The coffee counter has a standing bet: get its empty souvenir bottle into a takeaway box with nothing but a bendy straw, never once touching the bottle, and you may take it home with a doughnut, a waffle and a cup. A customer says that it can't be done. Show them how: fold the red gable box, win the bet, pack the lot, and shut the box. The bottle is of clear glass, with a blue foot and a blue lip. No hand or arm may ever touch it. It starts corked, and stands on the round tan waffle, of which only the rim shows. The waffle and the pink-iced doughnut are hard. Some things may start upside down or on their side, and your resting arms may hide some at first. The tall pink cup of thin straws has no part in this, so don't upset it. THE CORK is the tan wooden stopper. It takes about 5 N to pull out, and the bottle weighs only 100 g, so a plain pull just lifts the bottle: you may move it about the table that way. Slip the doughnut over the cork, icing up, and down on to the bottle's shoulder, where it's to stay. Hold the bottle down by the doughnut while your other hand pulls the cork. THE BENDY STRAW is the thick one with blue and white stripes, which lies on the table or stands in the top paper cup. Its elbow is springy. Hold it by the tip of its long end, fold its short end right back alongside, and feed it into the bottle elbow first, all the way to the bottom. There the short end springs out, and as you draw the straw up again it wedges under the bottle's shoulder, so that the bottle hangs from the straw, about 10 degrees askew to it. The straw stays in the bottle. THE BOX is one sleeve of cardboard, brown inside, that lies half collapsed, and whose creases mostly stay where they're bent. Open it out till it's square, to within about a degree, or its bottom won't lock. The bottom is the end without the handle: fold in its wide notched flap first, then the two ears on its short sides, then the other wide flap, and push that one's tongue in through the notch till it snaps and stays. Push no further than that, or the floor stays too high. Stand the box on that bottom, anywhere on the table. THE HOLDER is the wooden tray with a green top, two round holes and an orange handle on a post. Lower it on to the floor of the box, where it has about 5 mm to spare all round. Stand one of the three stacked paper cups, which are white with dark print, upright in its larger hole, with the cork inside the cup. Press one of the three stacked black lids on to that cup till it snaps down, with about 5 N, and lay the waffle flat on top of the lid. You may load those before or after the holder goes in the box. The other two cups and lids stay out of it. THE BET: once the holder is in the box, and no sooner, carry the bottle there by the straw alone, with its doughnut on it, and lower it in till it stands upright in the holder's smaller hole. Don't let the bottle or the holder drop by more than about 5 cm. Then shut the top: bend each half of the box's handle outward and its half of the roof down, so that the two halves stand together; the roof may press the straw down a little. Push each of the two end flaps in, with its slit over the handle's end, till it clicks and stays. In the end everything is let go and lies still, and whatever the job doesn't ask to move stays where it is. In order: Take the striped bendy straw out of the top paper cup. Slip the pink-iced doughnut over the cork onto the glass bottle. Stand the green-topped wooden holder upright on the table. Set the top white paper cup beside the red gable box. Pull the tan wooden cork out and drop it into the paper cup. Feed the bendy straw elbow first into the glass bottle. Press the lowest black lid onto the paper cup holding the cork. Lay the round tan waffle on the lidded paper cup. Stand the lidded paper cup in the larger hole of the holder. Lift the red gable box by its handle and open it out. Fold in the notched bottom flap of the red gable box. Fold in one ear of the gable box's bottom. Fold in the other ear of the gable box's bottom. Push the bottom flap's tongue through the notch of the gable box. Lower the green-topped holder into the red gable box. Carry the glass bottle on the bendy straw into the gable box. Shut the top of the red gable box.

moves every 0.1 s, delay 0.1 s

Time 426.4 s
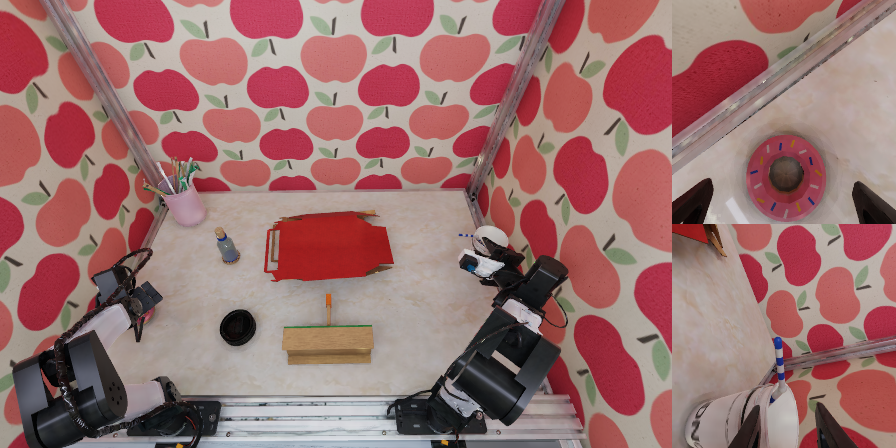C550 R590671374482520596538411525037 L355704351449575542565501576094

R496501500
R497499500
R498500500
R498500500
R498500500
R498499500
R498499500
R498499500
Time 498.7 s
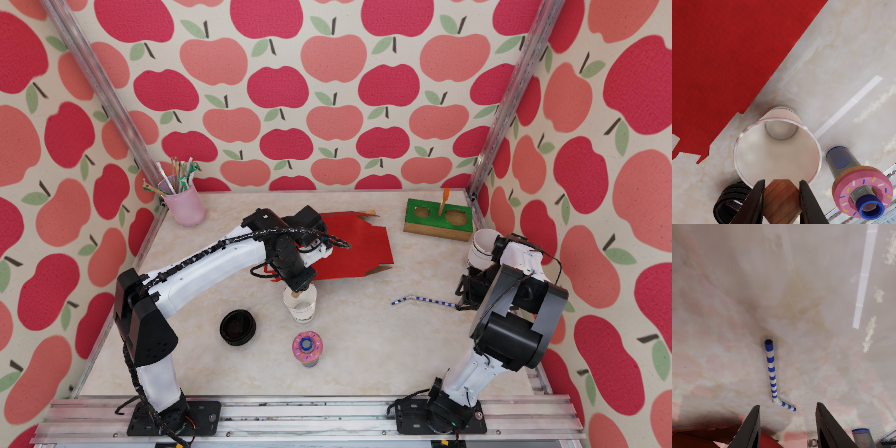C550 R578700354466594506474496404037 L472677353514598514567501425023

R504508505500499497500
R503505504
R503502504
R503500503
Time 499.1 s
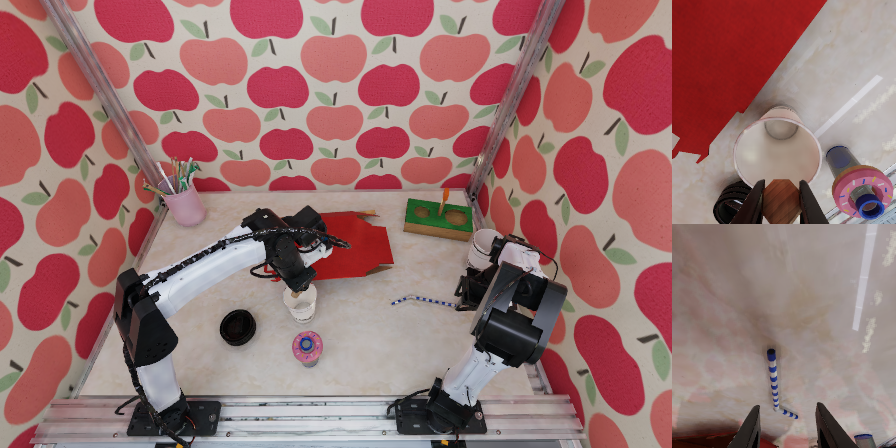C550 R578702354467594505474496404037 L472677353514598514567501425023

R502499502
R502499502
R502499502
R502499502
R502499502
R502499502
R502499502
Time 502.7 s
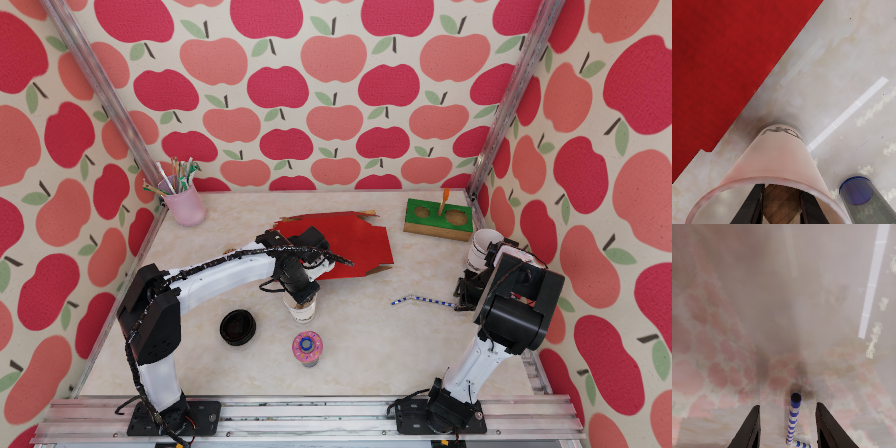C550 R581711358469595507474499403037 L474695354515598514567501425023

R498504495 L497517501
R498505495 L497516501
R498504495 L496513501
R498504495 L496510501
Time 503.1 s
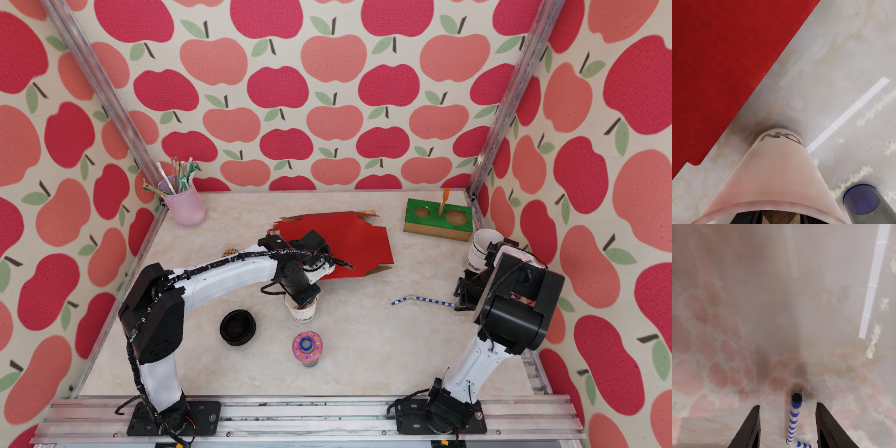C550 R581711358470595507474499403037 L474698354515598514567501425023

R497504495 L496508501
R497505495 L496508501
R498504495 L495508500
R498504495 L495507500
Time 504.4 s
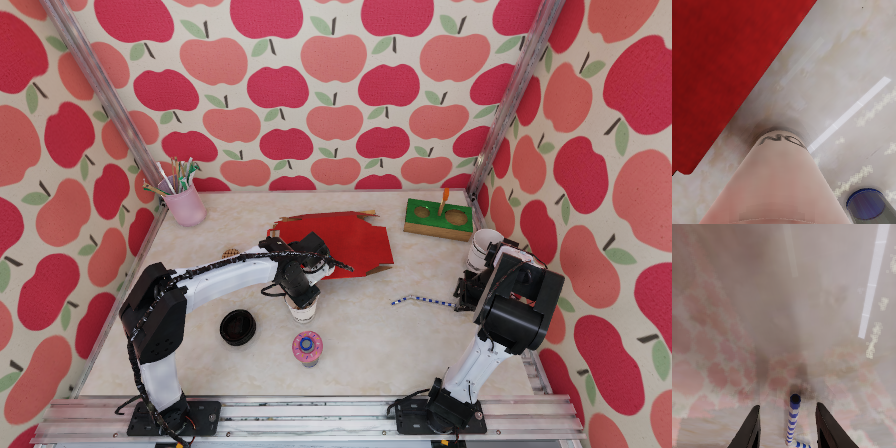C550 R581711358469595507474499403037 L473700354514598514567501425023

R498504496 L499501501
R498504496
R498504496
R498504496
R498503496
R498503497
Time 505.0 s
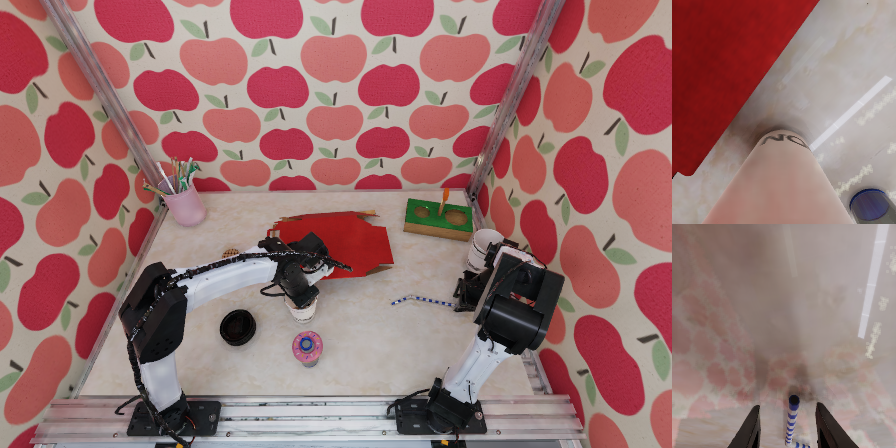C550 R580712358469595506474498403037 L473700354514598514566501425023

R499501498
hold
hold
R500502499 L500500499500500500514
R500503499 L500500499500500500508
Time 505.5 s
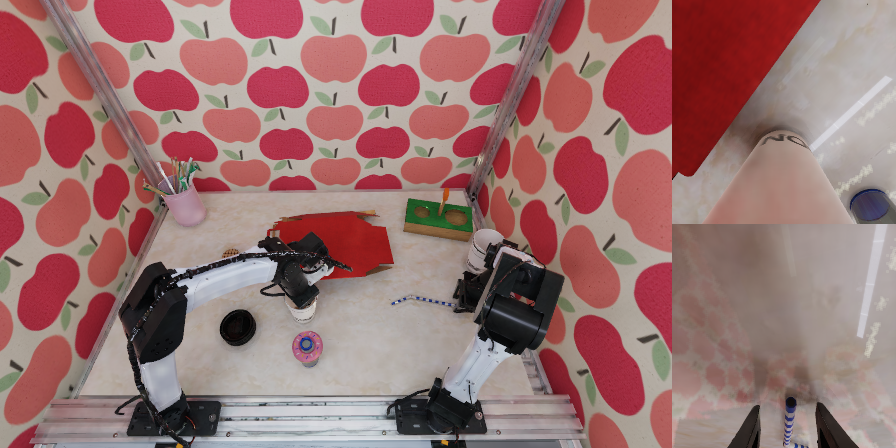C550 R580712357469595506474498403037 L473700355514598514566501425023

R500503499499501501463 L500485499500500500505
R500502499500501500463 L501471498
R500500500500501500485 L501457498
R500500500500500500495 L502446499
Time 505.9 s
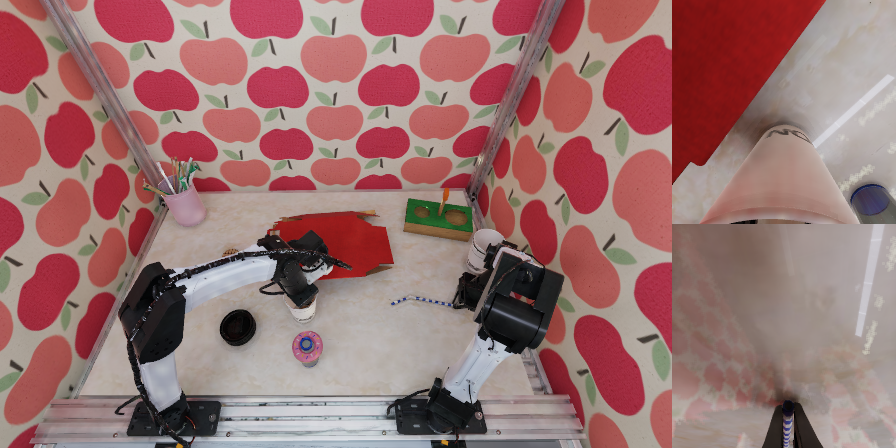C550 R580712357468595505474496404006 L472697355513598515567502425029

R500500500500500500495 L499452496
R500500500500500500495 L483460491497497501500
L469467486495495502500
L470472487495494501500
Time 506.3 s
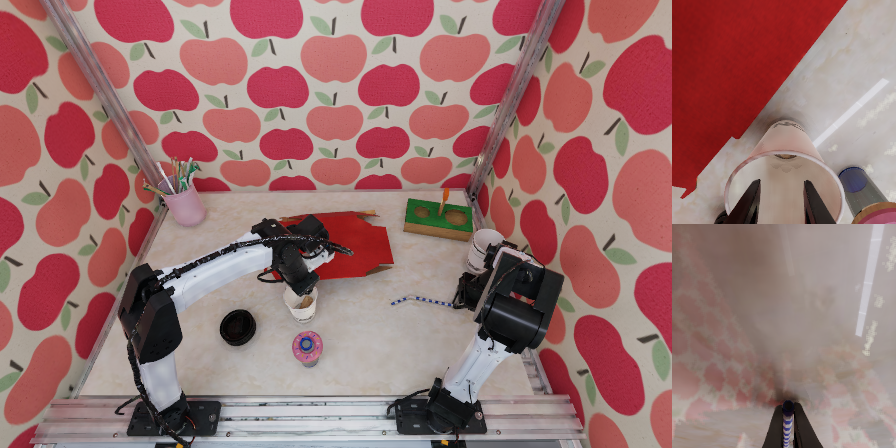C550 R580712357468595505474496404006 L472687356513598515567502426029

R500490501 L466477486496493499500
R500479501 L463485483496492499500
R500469501501500500495 L457493481495490500500
R495462501505496498495 L455495481494489500500
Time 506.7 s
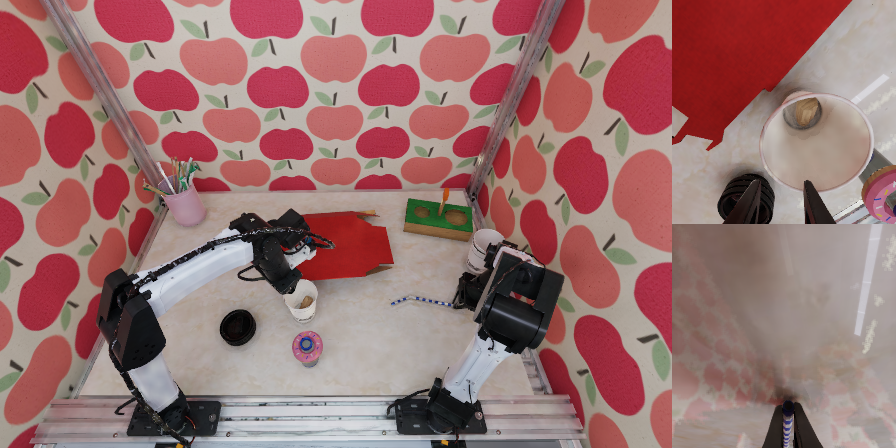C550 R580711357468595504474495404006 L461683354510599512573501431029

R488460500508491496495 L457496482495488499500
R482461498509488496495 L457496482495488499500
R478467497510485496495 L458497481496488499500
R477473495509484496495 L459497481496487499500
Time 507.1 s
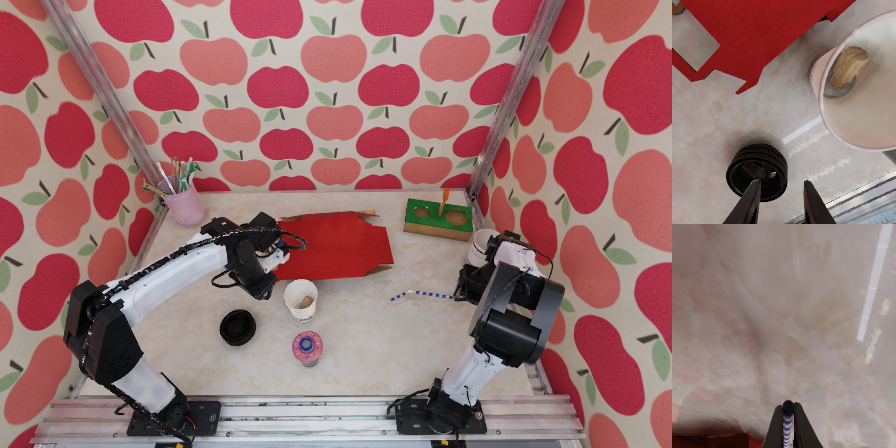C550 R577701358471595510480504402006 L445684350507599508581499441029

R477477494509484497495 L459499480496488499500
R477477496510484496495 L459499480497487499500
R478477497511484496495 L459500479497488499500
R478477497512484496495 L460501479497488500500
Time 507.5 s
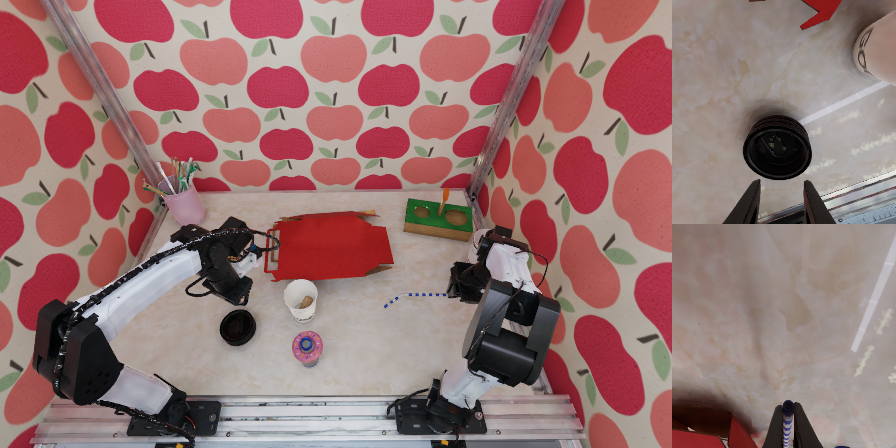C550 R570695356474596513495512401006 L431685346506600506588498453029

R477476497513483496495 L462507480497489500500
R475476498514482496495 L463513482497490501500
R478478499512484497495 L471513485498492502500
R475476499514482496495 L485520495499496503500
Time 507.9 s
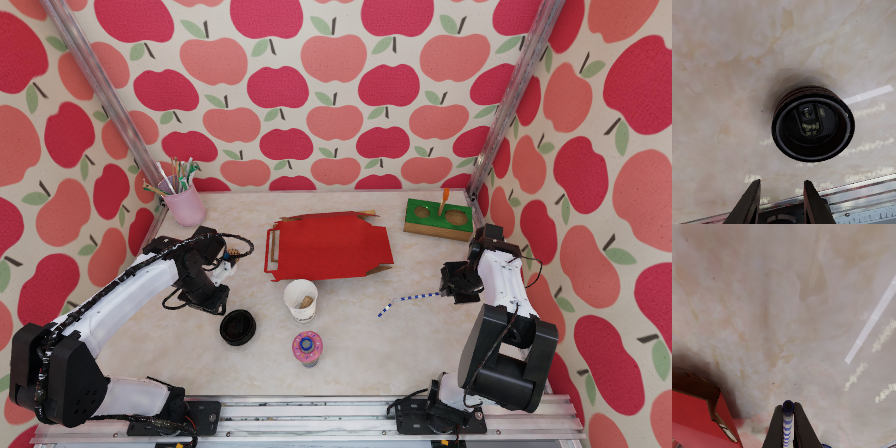C550 R564689355476595519511522403006 L418689340503600503594498467029

R473474498515480496495 L496527503501500504500
R468471497518478495495 L500521505501500503500
R468468498519477495495 L501512505
R469469497519477495495 L501501505
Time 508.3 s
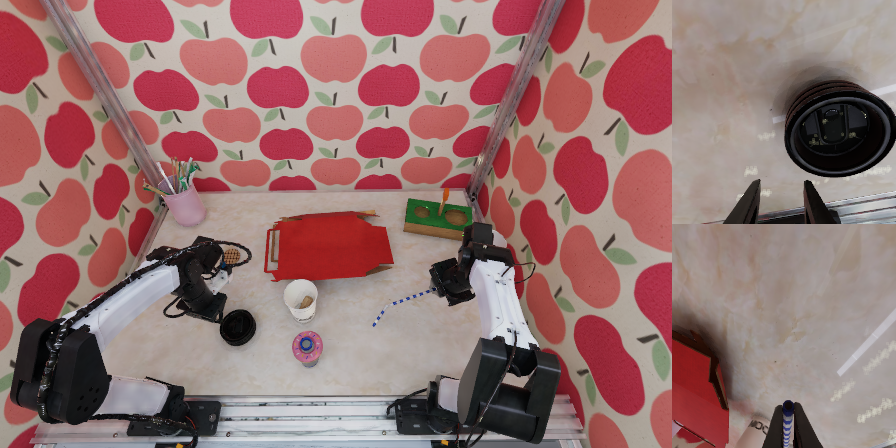C550 R555682353477593527531533411006 L415697339501600501595500469029

R469470498519477495495 L501498502
R469471496519478496495 L501498499
R469470497520478496495 L500498498
R470470497521478496495 L500498497
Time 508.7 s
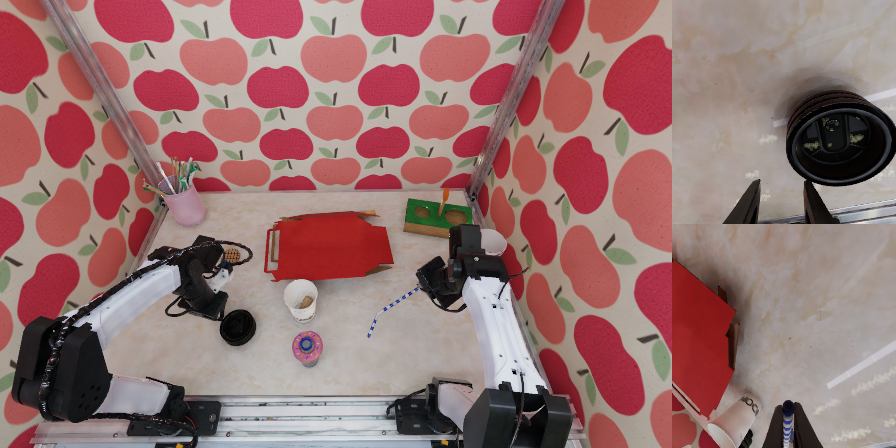C550 R546675350475590536551544426006 L415697341501600503595500469029

R470469498522477496495 L500498497
R471468499523477495495 L500498497
R471467501524478496495 L500498497
R471466501525478496495 L500498497
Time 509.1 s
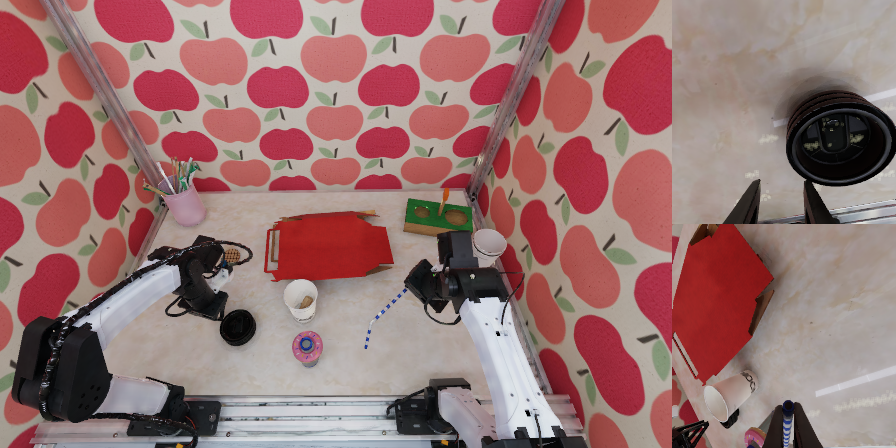C550 R537668346470585544567552447006 L415697341501600503595500469029

R472466501525479496495 L500498497
R472465501526479496495 L500498497
R473464501526480496495 L500498498
R473463501527480496495
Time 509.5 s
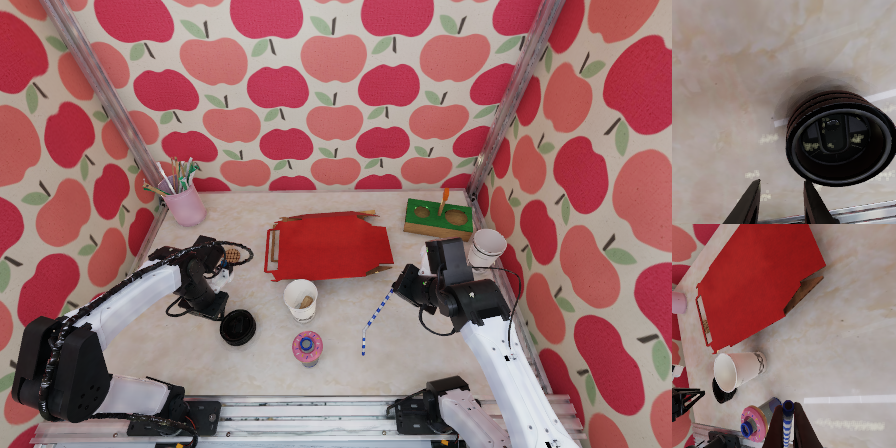C550 R528662342462578550578556473006 L415697341500600503595501469029

R473462501528480497495
R473461501528480498495
R473461501528481498495
R472461500528481499495
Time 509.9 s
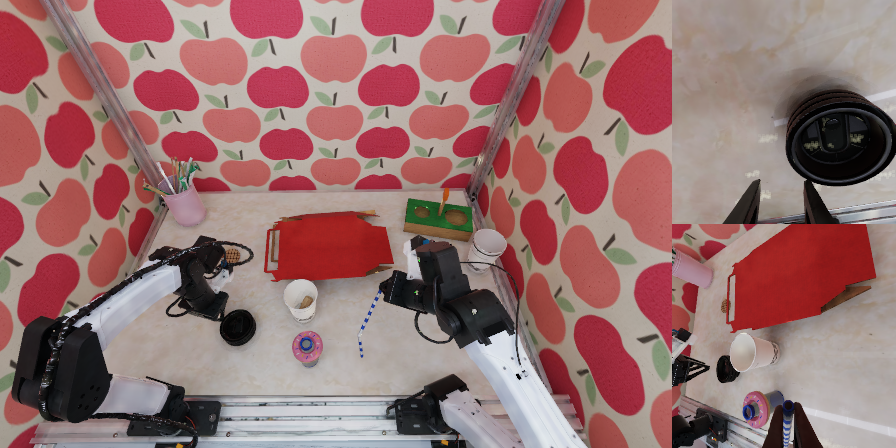C550 R520656338453570554583555500006 L415697341500600503595501470029

R471459499529481499495
R472458498530481500495
R472457497530481501495
R472455497530481502495
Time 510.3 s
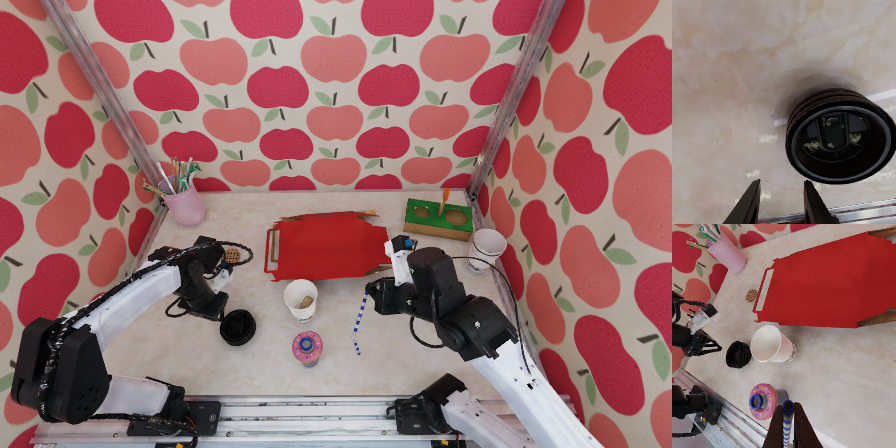C550 R512650334444562555582550528006 L415697340500600503595501470029

R471454496531482502495
R470453494531482503495
R470451493531482504495
R471450492531482505495
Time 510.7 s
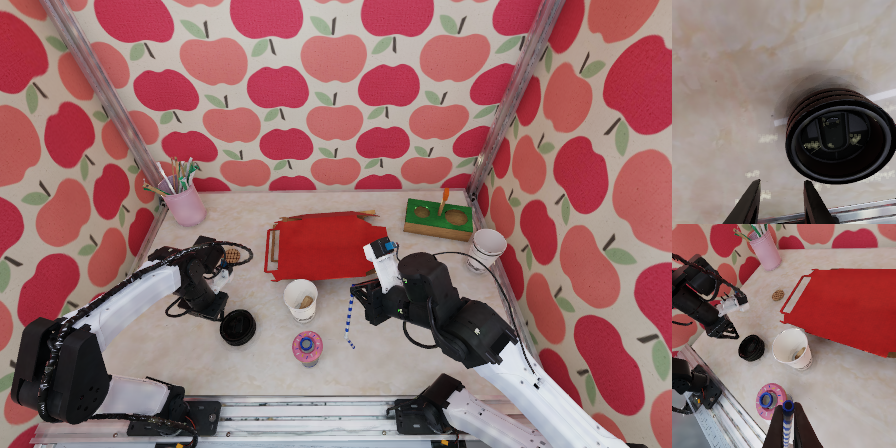C550 R504645330434554552575539554006 L415697340500600503595501470029

R471449491532482506495
R471446490532482507495
R471445489532483508495
R470444488532483508495
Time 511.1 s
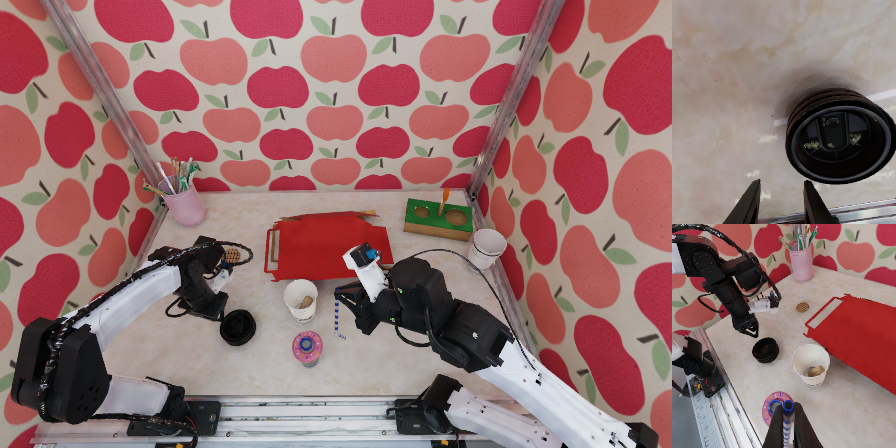C550 R496640325424545548562525575006 L415697340500600503595501470029

R470442486532483509495
R471456492526487509495
R474468498521491509495
R478479502516495508495
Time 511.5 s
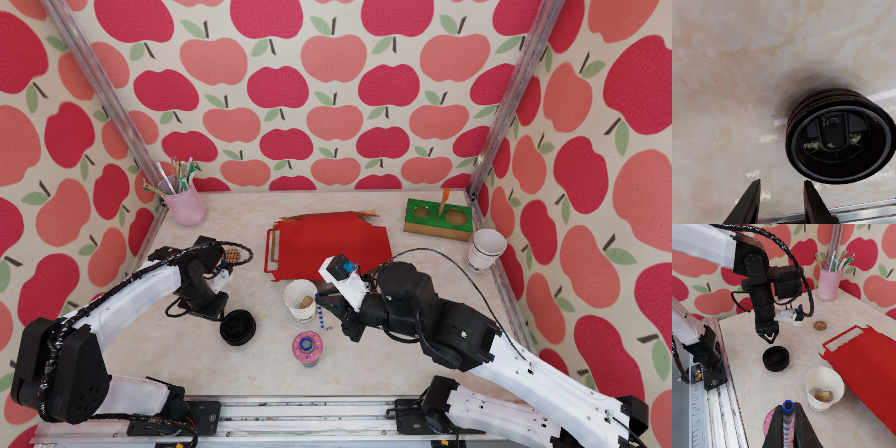C550 R487637320417538541547508588006 L415697340500600503595501470029

R484482503512497508495
R487484504509498508495
R490482504508500509495
R491481504507500510495
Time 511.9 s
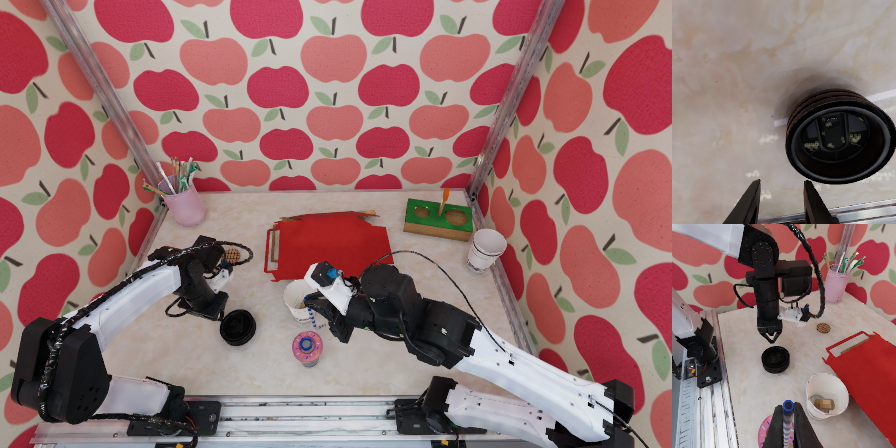C550 R483642321417540539544503590006 L415697341500600503595501470029

R491481503507500510495
R491480504506500510495
R491480503506500510495
R492479503506500509495
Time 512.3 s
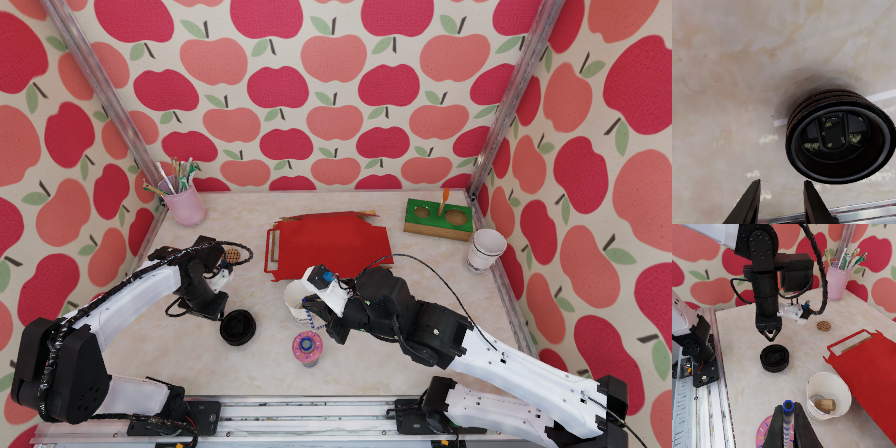C550 R481645322418541539544503590006 L415697341500600503595501470029

R492480503505500509495
R493478503505500510495
R494477502506500510495
R494475501506500510495
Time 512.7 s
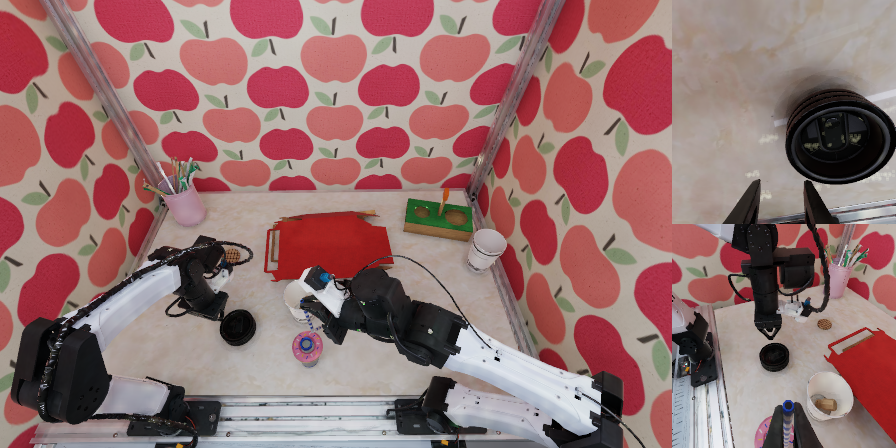C550 R480647322418542539544503590006 L415697341500600503595501470029

R495473501506500510495
R495473501506500510495
R495473502506500510495
R495473502506500510495
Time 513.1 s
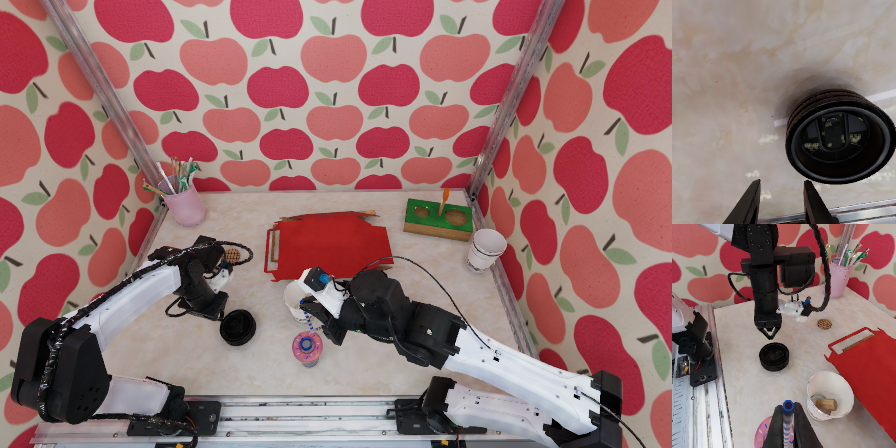C550 R480647322418542540544502590006 L415697341500600503595501470029

R495473501506500510495
R496473501505500510495
R496473501505500510495
R496473501506500511495
R496473501506500510495
R496473501505500510495
R496472501505499510495
R496472501505499510495
R496472501506500510495
R496472501506500510495
R496472502506500510495
R496472501505500511495
R496472501505499510495
R496472501505499510495
R496472501506500510495
R496472501506500510495
R496472502506500510495
R496472501505500510495
R496472501505499510495
R495480498508499514495 L501505501
R494488495510499518495 L502510502
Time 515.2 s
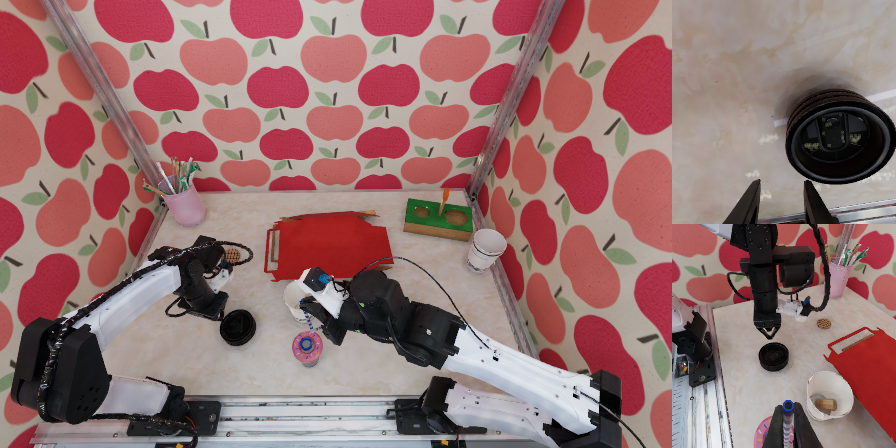C550 R480647322418541540545502589006 L415697341500600503595501470029

R495490494510499517495 L503514502
R494480496509499517495 L504518502
R493467499509500517495 L503523500
R493469499508500516495 L503525499
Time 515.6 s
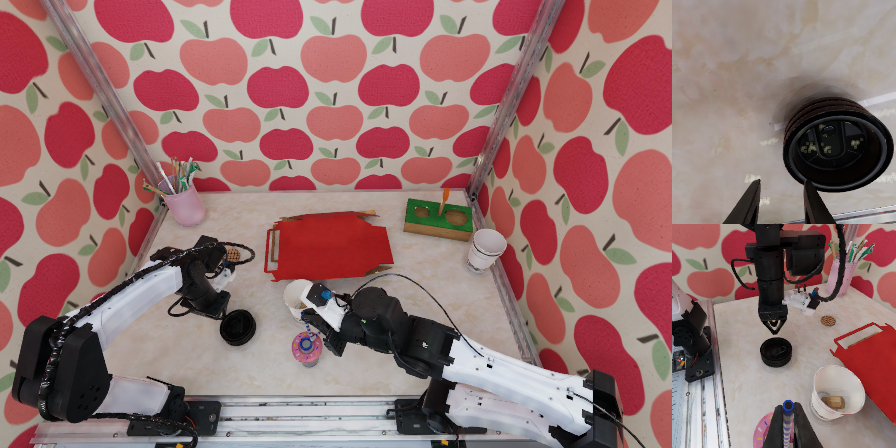C550 R480655320417538540544501590006 L416698342501600505595501469029

R494476496506500513495 L502524500
R495480496505500512495 L503523501
R496483496504500510495 L501519500
R496487495503500509495 L500515498
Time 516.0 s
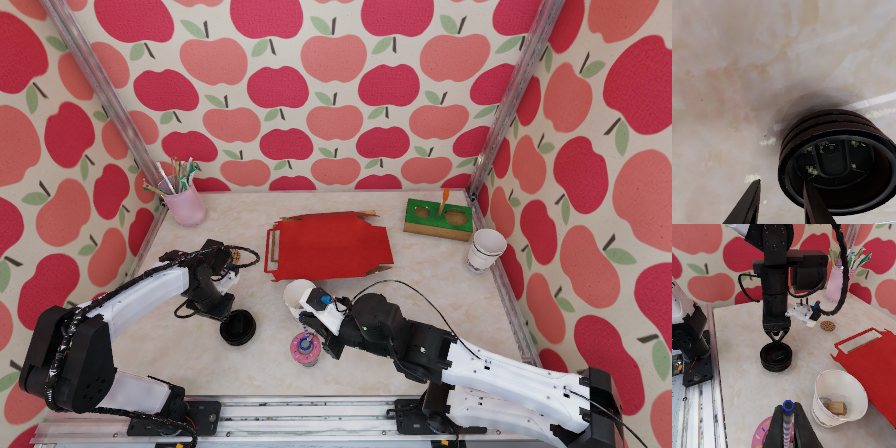C550 R479656320416535541544500590006 L418703343501600505595501469029

R496492494502500507495 L499511496
R496498493501499506495 L499510495
R497501494500499505495 L498510494497500501500
R498505494499499504495 L498510494497500501500
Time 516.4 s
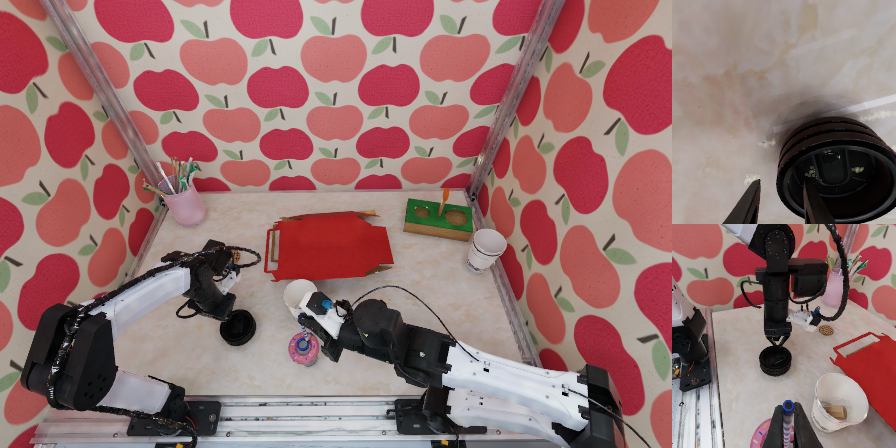C550 R478657319415531543545498589006 L418703344501600506595501469029

R498511493499499503495 L498510494497500501500
R498515493498498503495 L498510494497500501500
R498520494498498502495 L498510494497500501500
R498527494496498500495 L498509494497500501500
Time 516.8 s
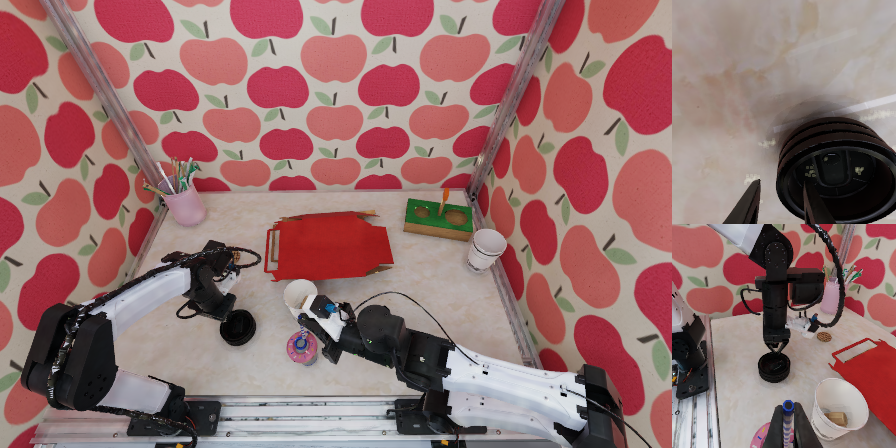C550 R478657319414525545545498589006 L418704343501600505595501469029

R499535494495498498495 L499505497
R500543494494498495495 L500502499
R500550493493497493495
R501557493492497490495
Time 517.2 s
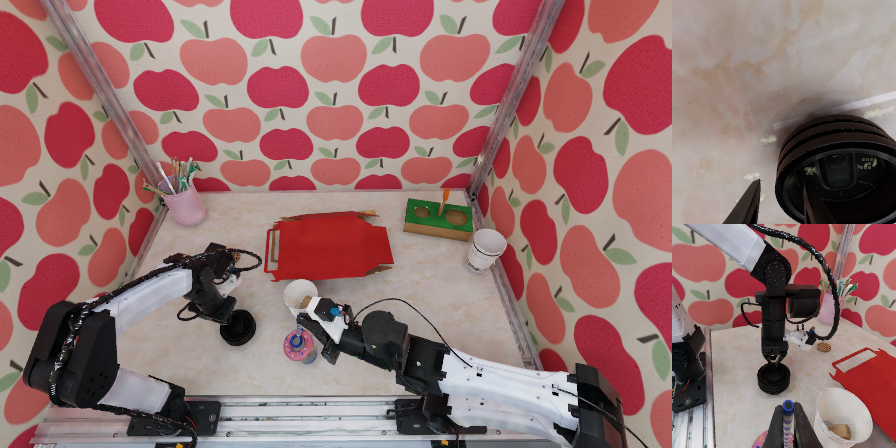C550 R477657319412516545546499589006 L418706342500600503595501469029

R502563493491497487495
R503568493490497485495
R504569492489497483495
R505573492489497481495
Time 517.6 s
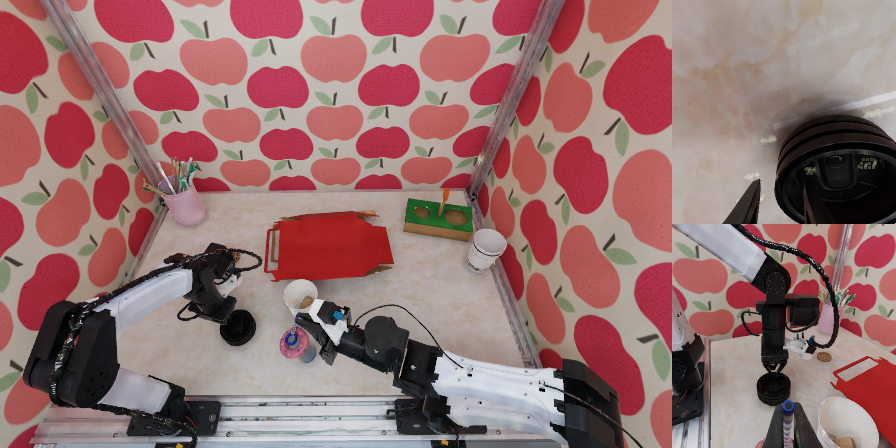C550 R476658320411508546546499589006 L418706342500600503595501469029

R505572491488497479495
R506575492487497478495
R506574491487497477495
R507574491487497477495
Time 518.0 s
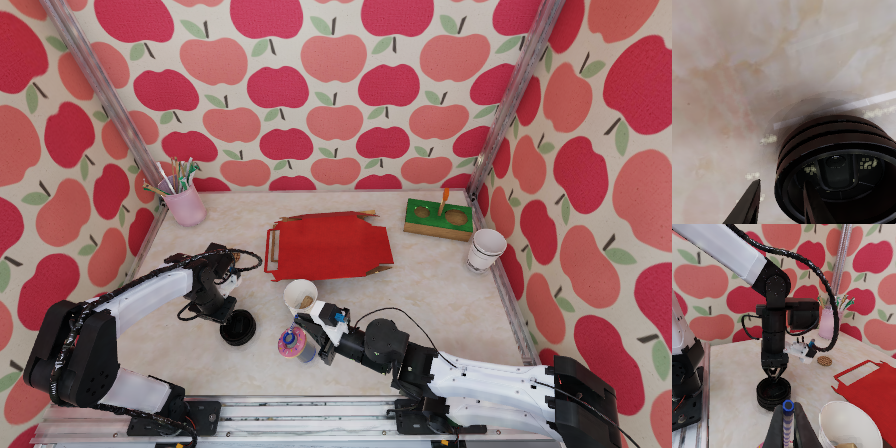C550 R476658320411504546546500589006 L418706342500600503595501469029

R507574491487497476495
R507574491487497476495
R506573491486497476495
R506573491486497476495
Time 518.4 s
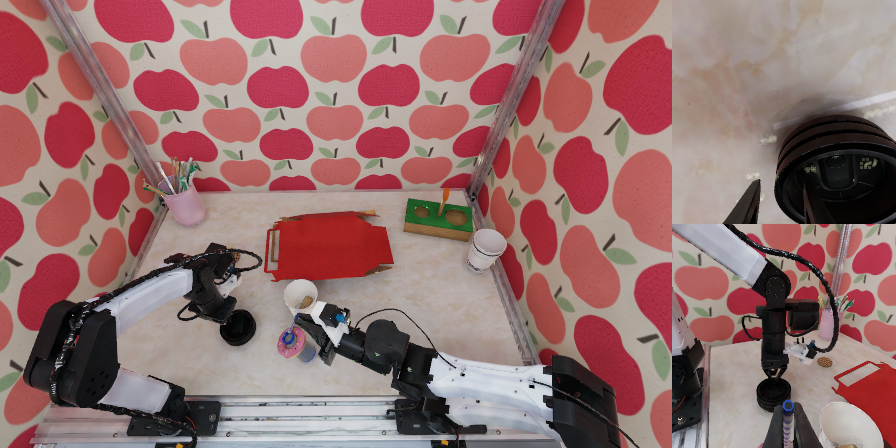C550 R476658320411503546546500589006 L418706342500600503595501469029

R507573491486497475495
R507573491487497475495
R507573491487497475495
R507573491487497475495
R507573491487497475495
R507573491487497475495
R507573491487497475495
R500500500500500500495
hold
R500504500
R500504500
R500511500498500496495
R500516499497500494495
R501520499497500493495
R501519500496500492495
R501519500496500491495
R502518500495499489495
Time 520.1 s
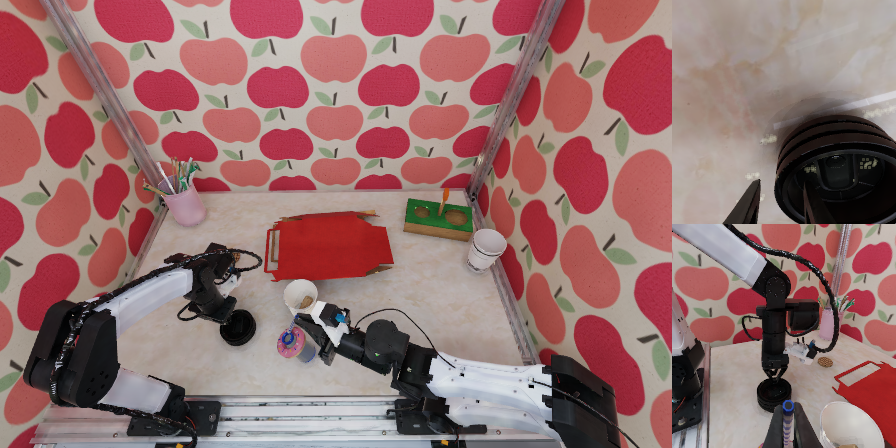C550 R476658320411503546546500589006 L418706342500600503595501469029

R503518500494499488495
R503518500494499487495
R503520499493499486495
R503520498492498486495
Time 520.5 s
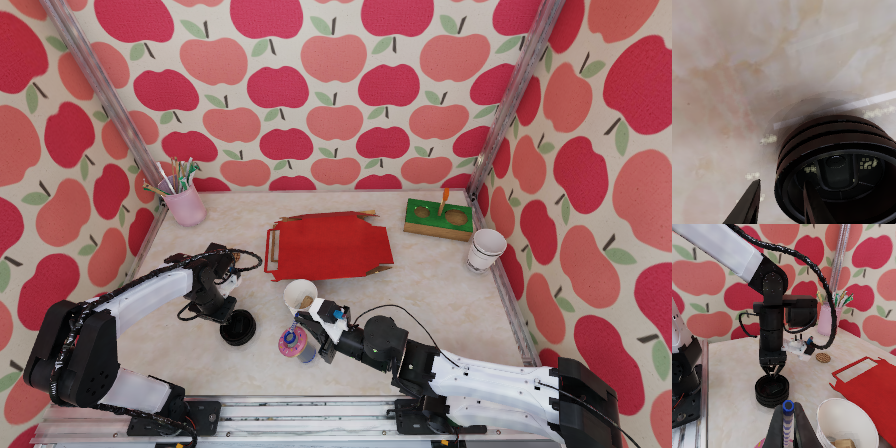C550 R476658321412508547547500588006 L418706342500600503595501469029

R503519498492498487495
R503519498492498487495
R503519497492497487495
R504519496492497487495
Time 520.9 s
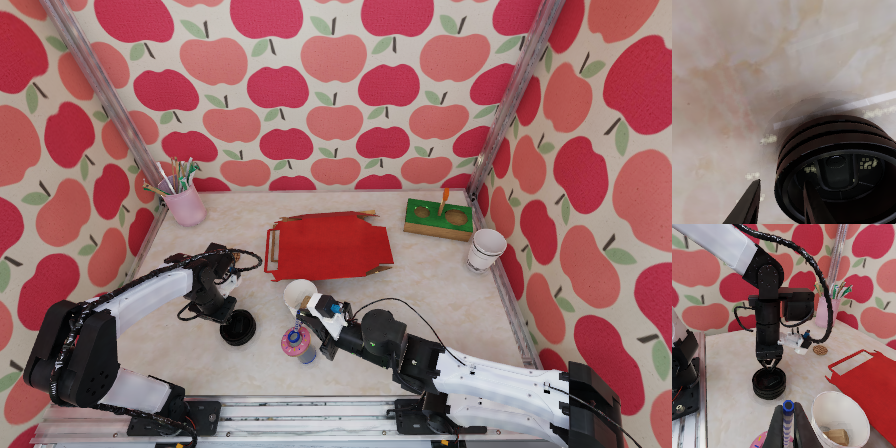C550 R477657322413515547548499588006 L418706342500600503595501469029

R504520495491497487495
R504520494491497487495
R504520495491497487495
R504521495491497488495
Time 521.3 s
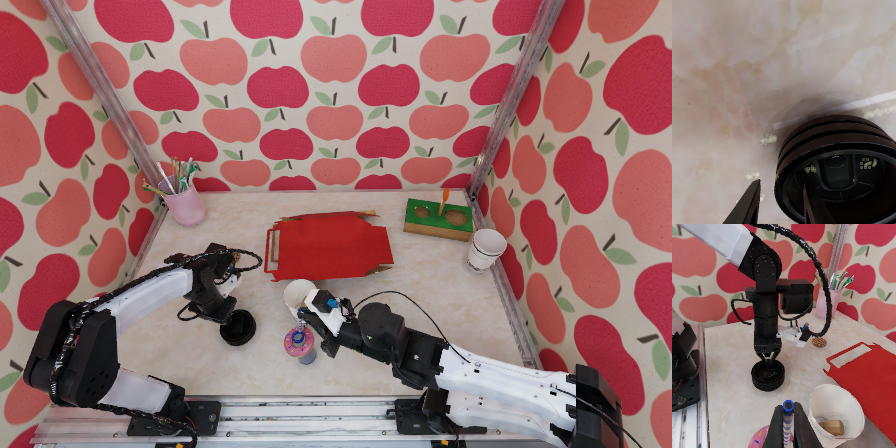C550 R478657322415522547548499588006 L418706342500600503595501469029

R504522495492497488495
R503522495492497489495
R503522495492497489495
R503522495493497490495
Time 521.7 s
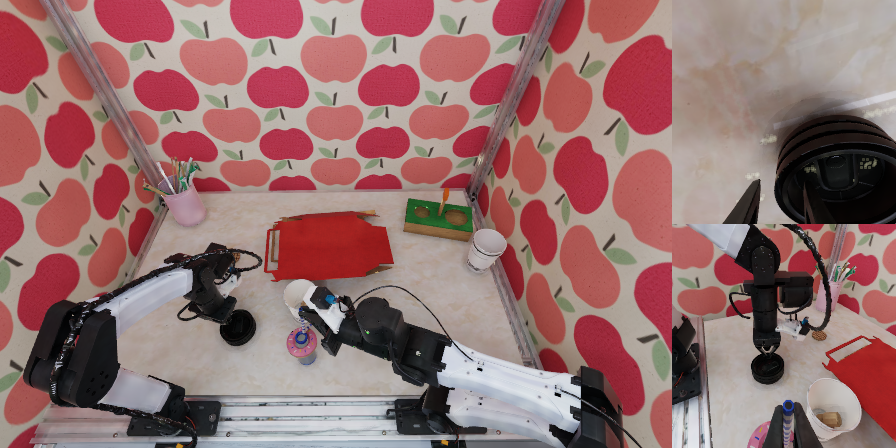C550 R478657323416527546548499588006 L418706342500600503595501469029

R503522494493497491495
R503522494494497492495
R503521494494498492495
R503522495494498492495
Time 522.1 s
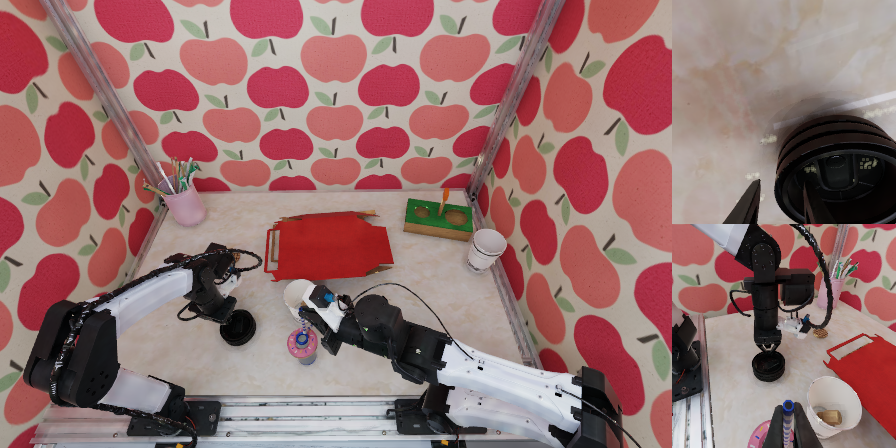C550 R478657323416529545547500588006 L418706342500600503595501469029

R503521495494498492495
R503522495494498492495
R503521494494498492495
R501513494496498494495
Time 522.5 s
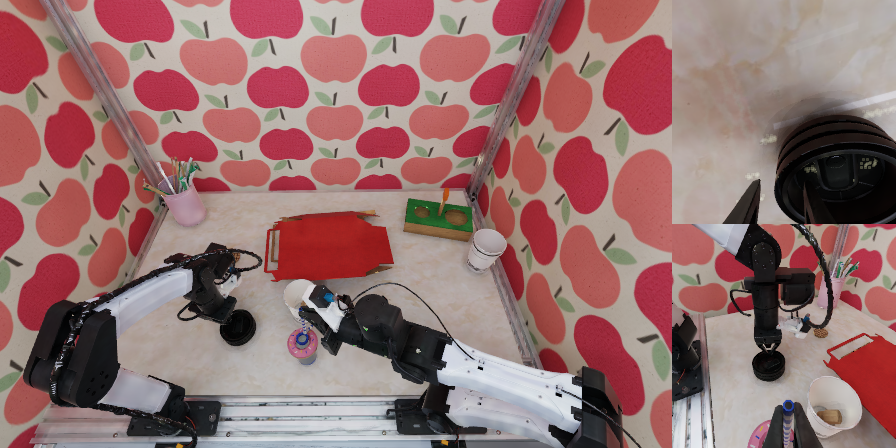C550 R478657323416529545547500588006 L418706342500600503595501469029

R499505494497498496495
R499500494497498497495
R499495495498498498495
R498491494498497499495
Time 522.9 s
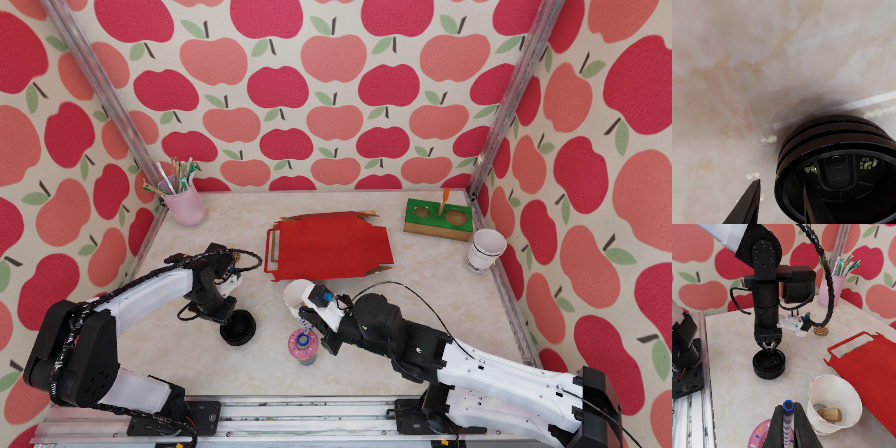C550 R478657323416531545547500588006 L418706342500600503595501469029

R498487494499497500495
R496482492499496502495
R495475490501496504495
R494474488501497505495
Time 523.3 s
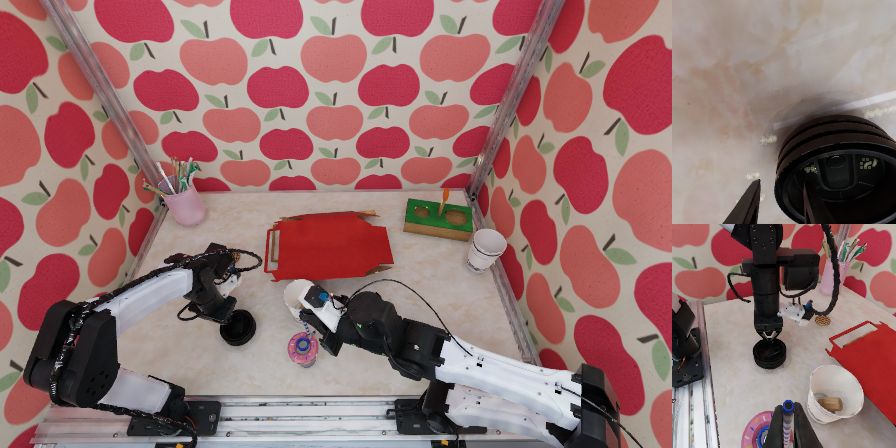C550 R479659322418538543547500588006 L418706342500600503595501469029

R493474487501497506495
R494473492502499507495
R495473496502500508495
R496473499502500509495
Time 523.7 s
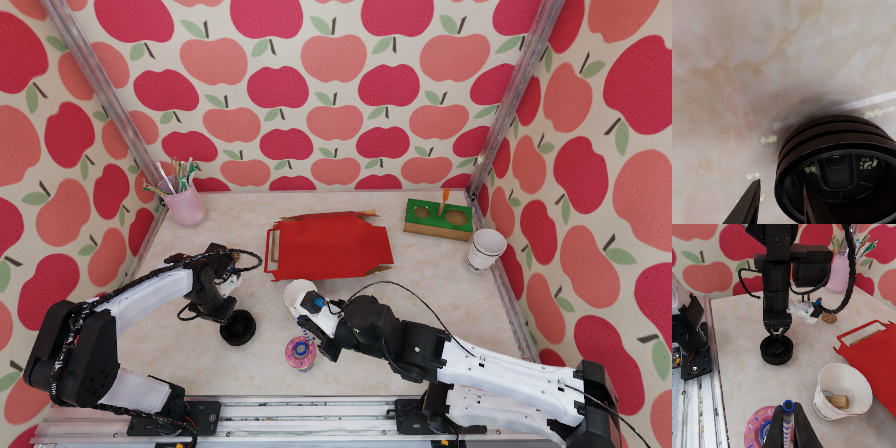C550 R478659319418540541544499590006 L418706342500600503595501469029

R496473499502500509495
R496473499502499509495
R496473499502499509495
R496473499502499509495
R496473499502499509495
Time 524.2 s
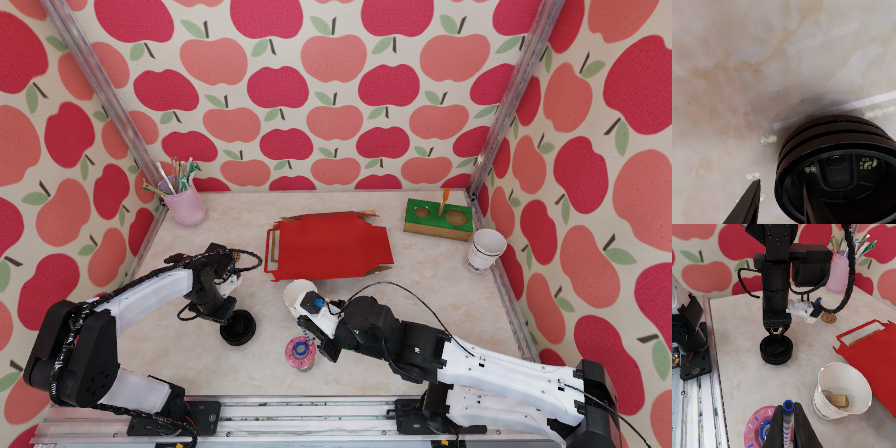C550 R478659319418540541545499590006 L418706342500600503595501469029

R496473499502499509495
R496474499501499509495
R496478499501499508495
R497483499502500506495
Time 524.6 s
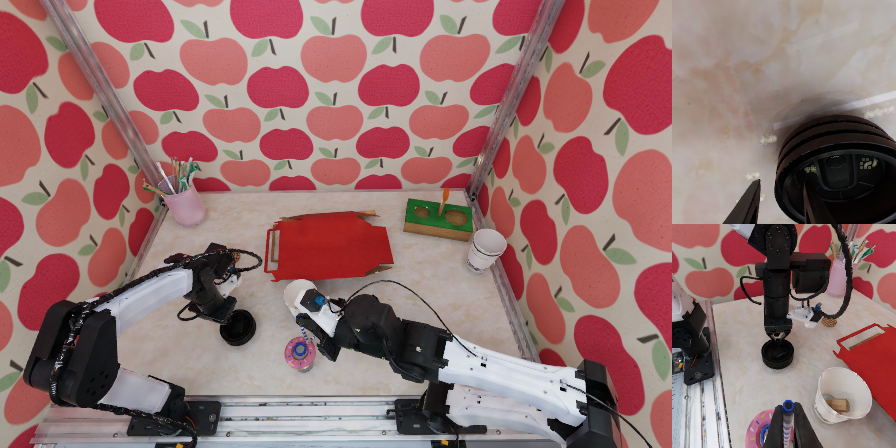C550 R477656319417538541544500590006 L418706342500600503595501469029

R498486500502500505495
R498487500502500505495
R498487501502500505495
R498487501502500505495
R498487501502500504495
R498487501502500504495
R498487501502500504495
